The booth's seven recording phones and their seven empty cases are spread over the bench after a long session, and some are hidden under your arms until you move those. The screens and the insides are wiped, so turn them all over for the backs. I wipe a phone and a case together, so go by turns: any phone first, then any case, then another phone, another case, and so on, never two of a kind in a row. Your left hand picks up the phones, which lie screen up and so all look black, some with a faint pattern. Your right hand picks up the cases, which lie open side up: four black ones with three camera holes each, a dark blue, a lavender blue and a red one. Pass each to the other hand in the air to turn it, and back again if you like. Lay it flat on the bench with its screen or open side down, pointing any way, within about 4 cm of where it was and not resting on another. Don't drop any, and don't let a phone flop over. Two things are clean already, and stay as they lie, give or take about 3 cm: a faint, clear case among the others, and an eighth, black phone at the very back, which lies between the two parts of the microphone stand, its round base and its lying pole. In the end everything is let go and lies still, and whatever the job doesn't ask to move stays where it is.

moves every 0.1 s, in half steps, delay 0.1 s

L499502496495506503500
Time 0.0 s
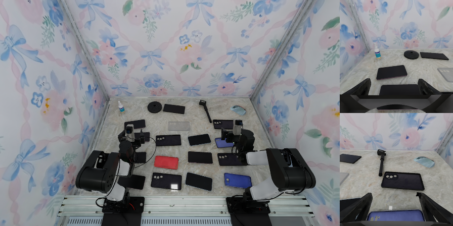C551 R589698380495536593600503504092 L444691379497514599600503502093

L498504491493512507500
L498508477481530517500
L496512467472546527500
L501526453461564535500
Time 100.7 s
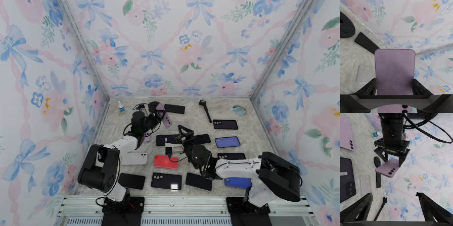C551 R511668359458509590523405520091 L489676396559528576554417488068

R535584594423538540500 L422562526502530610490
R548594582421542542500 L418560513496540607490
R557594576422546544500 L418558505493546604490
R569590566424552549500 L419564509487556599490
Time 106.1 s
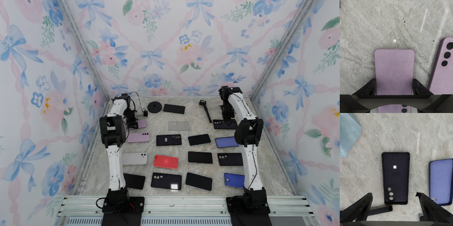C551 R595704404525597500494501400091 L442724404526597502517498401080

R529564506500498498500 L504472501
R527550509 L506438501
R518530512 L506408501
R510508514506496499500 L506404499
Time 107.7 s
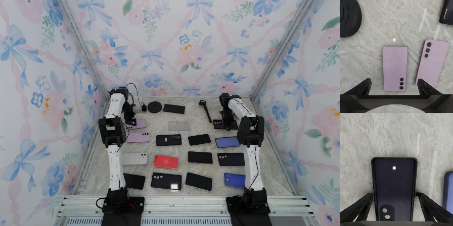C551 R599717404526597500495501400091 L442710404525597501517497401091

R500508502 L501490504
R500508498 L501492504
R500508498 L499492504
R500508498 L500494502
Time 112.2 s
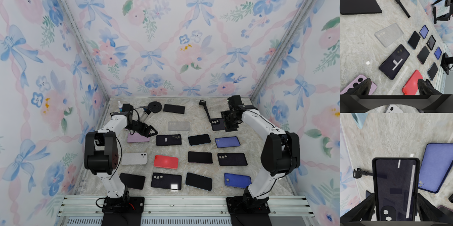C551 R582690387497591541513541410076 L480696373576563518558447438091

R394390513584456540490 L602426489491440429500
R393388508584456540490 L599420492493438429500
R393386506586456539490 L596412496495436430500
R391384504588456539490 L591408501495432430500
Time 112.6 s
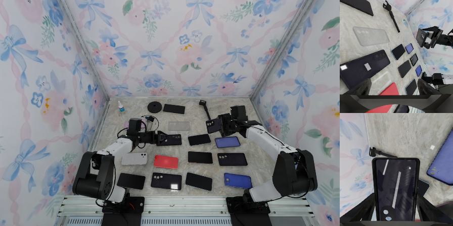C551 R569684381472572564517569430076 L499691360584541535553423464091

R392382500590456541490 L585404502495428428500
R393376494590456541490 L579402503495424428500
R394372490591456544490 L571400499494420426500
R395364484593456544490 L564400498492416423500
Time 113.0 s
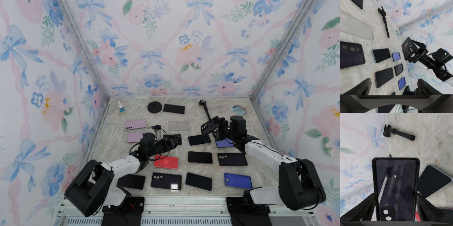C551 R557682377452547574515588454076 L518684351582524553538409483091

R406364482590460543490 L553406500492414425500
R416372482582464540490 L545422500487414426500
R438386484567472531490 L524436513488424437500
R456394486554480524490 L512432521492434444500
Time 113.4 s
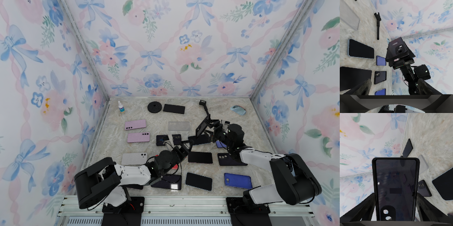C551 R548677374438521575506597478076 L530677345570510570518402496091

R472402487543486518490 L492442529498450459500
R478418488534488515490 L484460530501462472500
R480438486527488509490 L485478524501476484500
R482448486523488508490 L495486515502484488500
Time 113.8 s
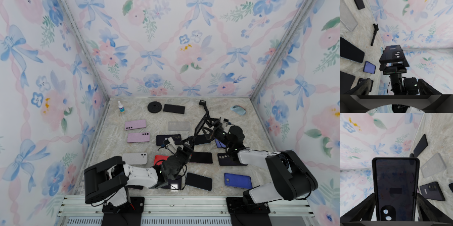C551 R546670374435508575501599490076 L530670347555502583502400500091

R482452486521490508490 L500488510503490493500
R484458489517490505490 L504488509503492493500
R489468492513494505490 L505488507503494494500
R497476495509496504490 L504488503503496494500
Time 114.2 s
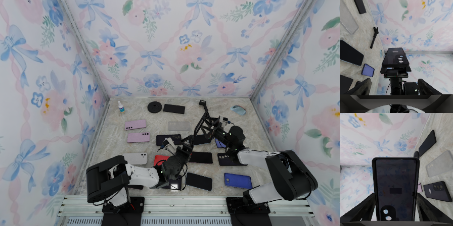C551 R544667373431503573499600496076 L529669349551500586500400500091

R498482498508500501490 L502492500
R500490500
R502494500
R504498501
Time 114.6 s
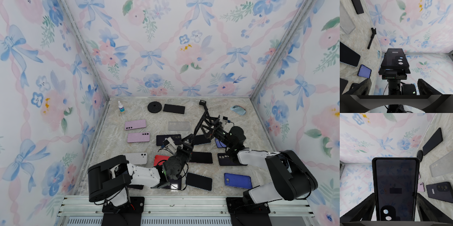C551 R543664372430499572498600499076 L529667349550497587497400499091

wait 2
L506502511
L512502523499502504500
L518500536497500504500
L518502544497500506500
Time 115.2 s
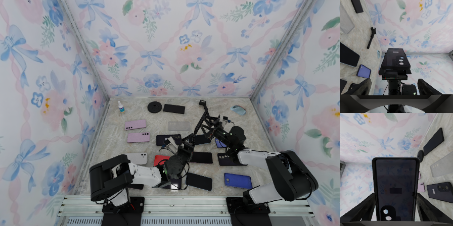C551 R543664372430499572498600500076 L531667350549497587496400499091

R502504502 L512508533497502507500
L507514518497504507500
L503518505497504507500
L501514504497502506500
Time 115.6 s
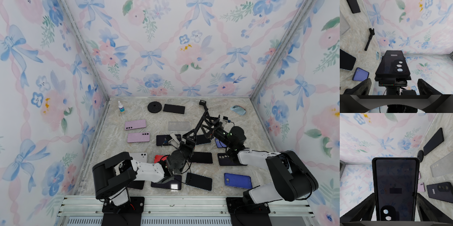C551 R543664372430499572498600500076 L533666355549497587497400499091

L501514504497502506500
L501512504497502506500
L499510504
L499506504
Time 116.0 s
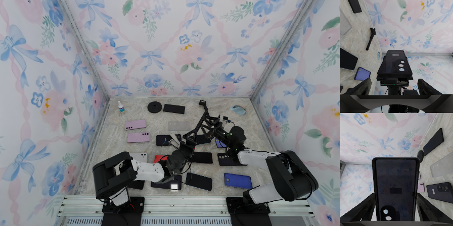C551 R543664372430499572498600500076 L533667355549499587499400500091

L506502511
L511500518
L522498537
L530500548
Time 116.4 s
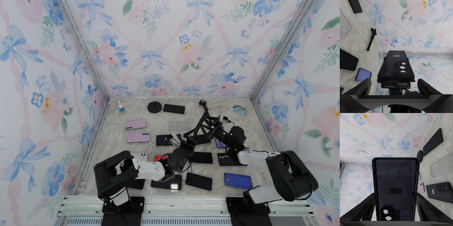C551 R543664372431499572498600500076 L534668358549500587500400500091

L526498544
L521500530
L510500510
L506500503
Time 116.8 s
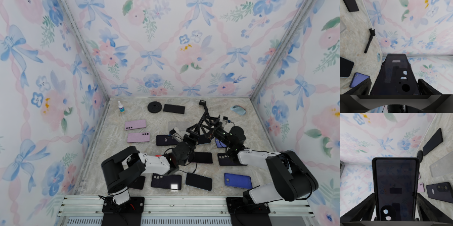C551 R543664372431499572498600500076 L538668364549500587500400501091

hold
hold
hold
hold
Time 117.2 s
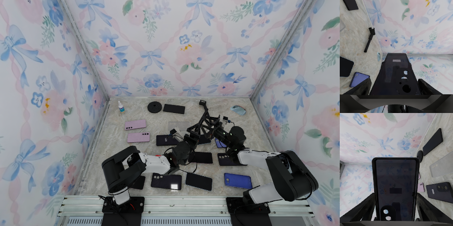C551 R543664372431499572498600500076 L538668364550501587500400501091

L500500500500500498460
L500500500500500498460
L500502500500500500460
L500502500500500500460
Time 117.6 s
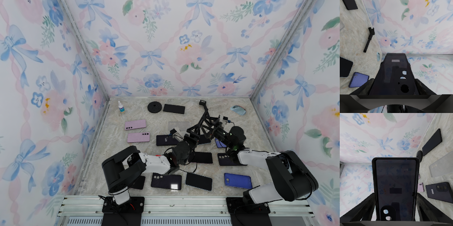C551 R543665372431500572499600499076 L538668364550500587499400500076

L500502500500500500460
R500496500500498502516
R500496498500498502516
R503496493500498502515
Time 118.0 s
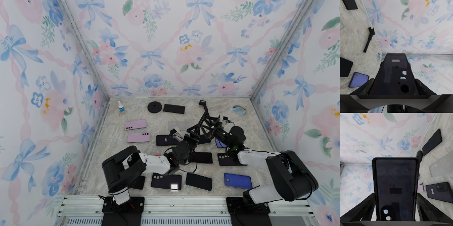C551 R543665372431500572499600499083 L538668364550500587500400501076

R508496487
R531498467 L498494500
R551500446500502502500 L498494500
R559504434 L498494500514500521490
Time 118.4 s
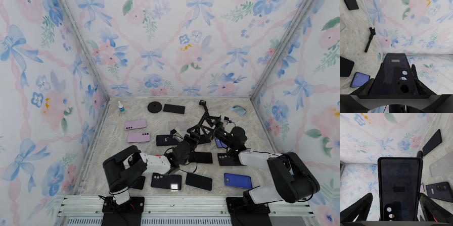C551 R546664370431499573498600500091 L539669364550501587500400501076

R551504436 L498494500525500541490
R531512457494496499500 L498494500548500578490
R513522472490496498500 L498494500565500608490
R501528484488494498500 L498494500577500631490
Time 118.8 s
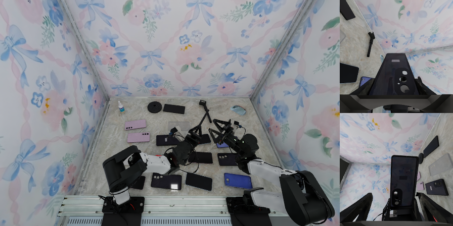C551 R554661363433495574497600504091 L538669364550501586521403488076

R500530488488496498500 L498494500583500642490
R502526488490496498500 L498494500588500647490
R502524490492498499500 L498494500590500651490
R502522490492498499500 L498494500590500651490
